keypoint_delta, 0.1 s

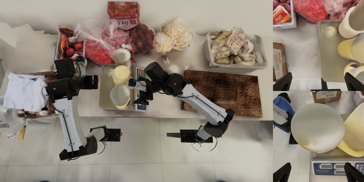R -9 668 197, -71 70 -9, 1 13 99, 95. L -257 635 263, 2 88 48, 100 1 -5, 95. Camera 954, -1 95 30, 100 1 0

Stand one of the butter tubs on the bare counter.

R479506499496501507501497508
